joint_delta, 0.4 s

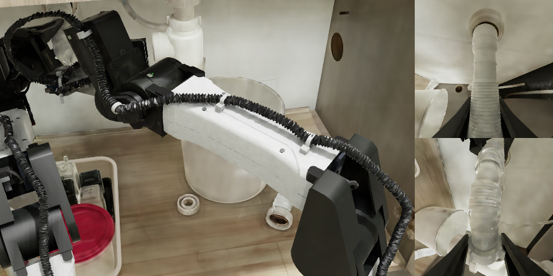R joints 42 111 114 -29 45 -74, 473 100 390, 94 -9 -32, 32 3 95, 52. L joints 17 137 120 32 55 -112, 642 222 369, 77 -62 15, -1 23 97, 41. Camera -162 88 772, 74 -13 -65, -17 -98 0

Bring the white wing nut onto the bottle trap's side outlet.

R510472480527506510462 L477477451523428515459
